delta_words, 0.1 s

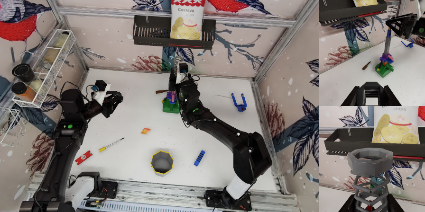R 88 606 564, -15 -1 99, 99 1 15, 39. L -165 615 427, 68 25 68, 71 0 -71, 31. Camera 935, 1 85 53, 100 -1 0

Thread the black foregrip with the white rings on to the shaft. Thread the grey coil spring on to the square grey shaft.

R left 3 down 15 away 1 ccw 1 close 39 L close 31
